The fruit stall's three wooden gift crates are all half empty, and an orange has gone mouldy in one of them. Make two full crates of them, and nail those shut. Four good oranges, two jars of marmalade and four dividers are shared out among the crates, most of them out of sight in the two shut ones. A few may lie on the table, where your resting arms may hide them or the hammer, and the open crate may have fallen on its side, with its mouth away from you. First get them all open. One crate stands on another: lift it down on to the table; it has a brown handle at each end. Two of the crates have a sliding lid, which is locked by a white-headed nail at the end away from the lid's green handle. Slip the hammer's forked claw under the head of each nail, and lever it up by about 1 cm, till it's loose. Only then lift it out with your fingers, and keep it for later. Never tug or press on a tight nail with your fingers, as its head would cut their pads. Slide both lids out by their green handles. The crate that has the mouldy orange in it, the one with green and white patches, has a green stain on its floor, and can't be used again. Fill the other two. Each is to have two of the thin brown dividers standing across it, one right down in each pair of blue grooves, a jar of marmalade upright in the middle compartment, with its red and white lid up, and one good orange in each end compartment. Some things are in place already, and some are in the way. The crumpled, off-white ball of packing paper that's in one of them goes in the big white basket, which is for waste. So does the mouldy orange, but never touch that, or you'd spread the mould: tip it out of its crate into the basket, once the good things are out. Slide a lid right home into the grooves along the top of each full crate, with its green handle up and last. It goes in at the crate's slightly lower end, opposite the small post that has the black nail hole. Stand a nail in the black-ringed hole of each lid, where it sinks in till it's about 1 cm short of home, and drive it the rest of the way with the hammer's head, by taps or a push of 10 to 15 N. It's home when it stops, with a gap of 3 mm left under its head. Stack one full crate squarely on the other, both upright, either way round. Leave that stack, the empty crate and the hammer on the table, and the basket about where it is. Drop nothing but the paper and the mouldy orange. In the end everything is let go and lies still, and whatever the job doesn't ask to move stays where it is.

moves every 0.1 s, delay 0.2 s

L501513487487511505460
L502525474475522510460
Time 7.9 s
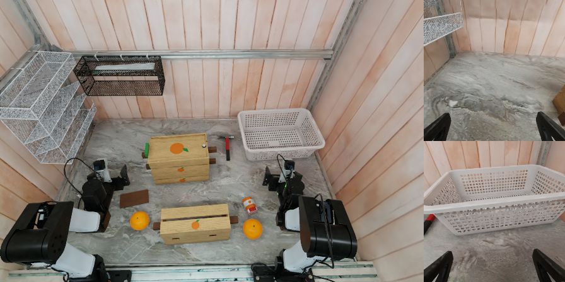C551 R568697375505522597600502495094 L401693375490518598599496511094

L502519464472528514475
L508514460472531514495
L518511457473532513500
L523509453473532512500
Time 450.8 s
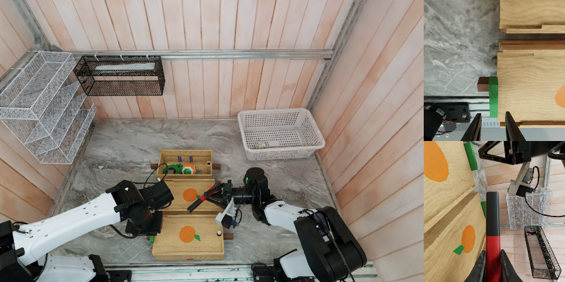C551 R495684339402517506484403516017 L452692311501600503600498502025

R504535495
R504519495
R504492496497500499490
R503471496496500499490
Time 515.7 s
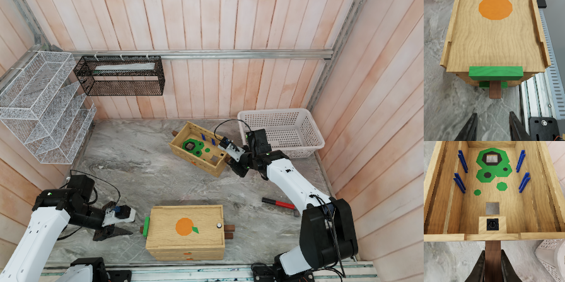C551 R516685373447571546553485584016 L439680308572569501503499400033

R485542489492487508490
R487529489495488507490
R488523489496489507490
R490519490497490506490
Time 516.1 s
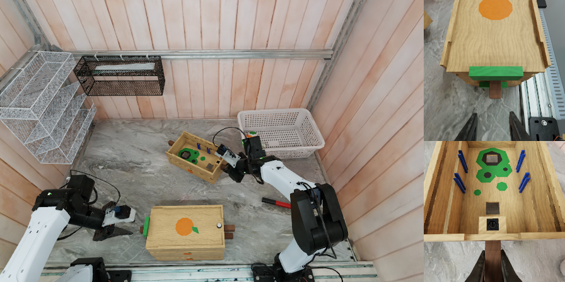C551 R513699372442572538549494587016 L439680308572569501503499400033

R492519490497490506490
R493521487496491505490
R494520485496491504490
R494516485496492504490
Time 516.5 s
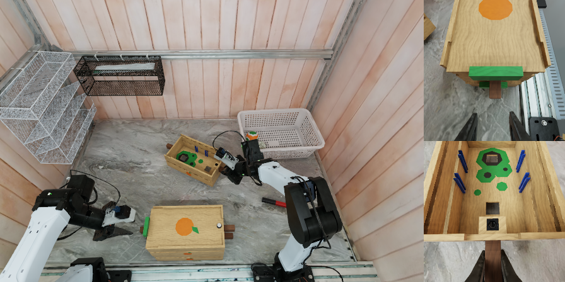C551 R512703374439571537547494588016 L439680308572569501503499400033

R494514485496492504490
R494513485496492504490
R495515484496492504490
R495515484495492503490
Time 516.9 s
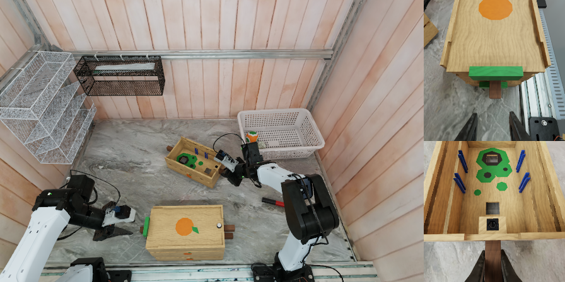C551 R512706374439570537547494588016 L439680308572569501503499400033

R495514483495493503490
R495512483495493503490
R495510483495493503490
R495509483495493503490
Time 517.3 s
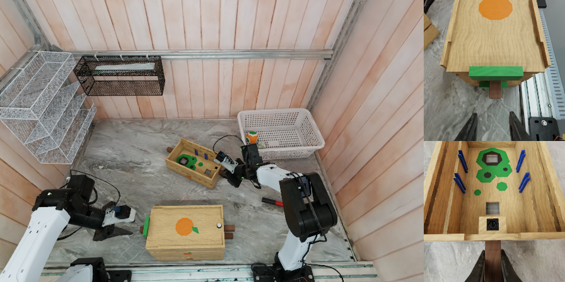C551 R512708374439570537546494588016 L439680308572569501503499400033

R495509483495493503490
R495509483494493503490
R495509483494493503490
R496508484494493503490
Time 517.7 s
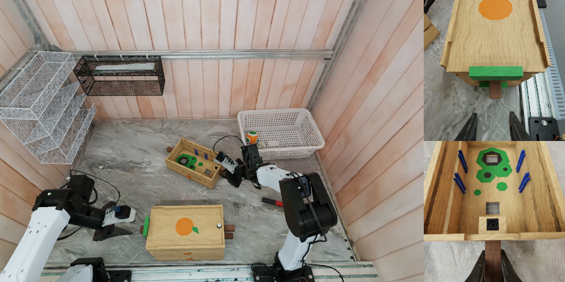C551 R512708374438570537546494589016 L439680308572569501503499400033

R497506486495494502490
R498505489496496501490
R499503492497498500490
R500503495
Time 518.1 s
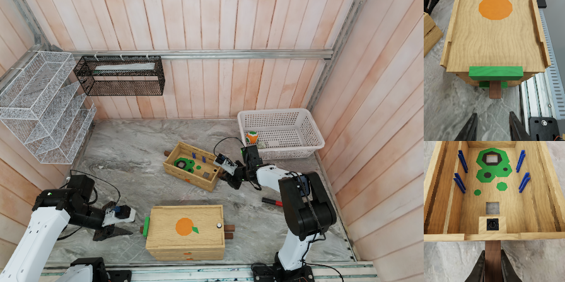C551 R511710371435569531541498591016 L439680308572569501503499400033

R501502497
R501502498
R501502499
R501502499
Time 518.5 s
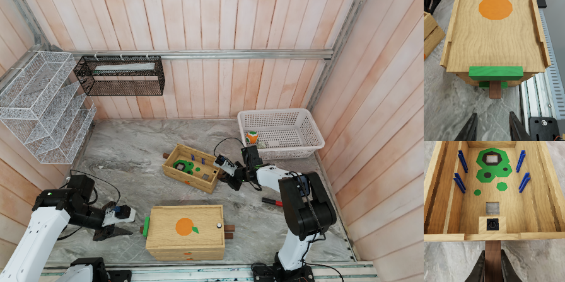C551 R511710370434569530540499591016 L439680308572569501503499400033

R501502499
R501502499
R501502499
R501502499
R501501499
R501502499
R501502499
R501501499499501500525
R501501499499501500525
R502502499499501499520
R503502500
R503503500
R503503500
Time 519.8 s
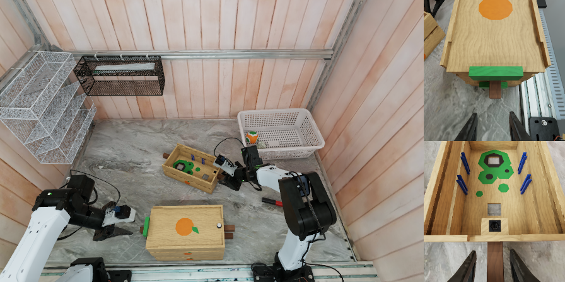C551 R510710370433568529540500592039 L439680308572569501503499400033

R508495496498501498500
R512487492497501497500
R515475491498500498500
R515464494
R512457499503500499500
R510456500503499500500
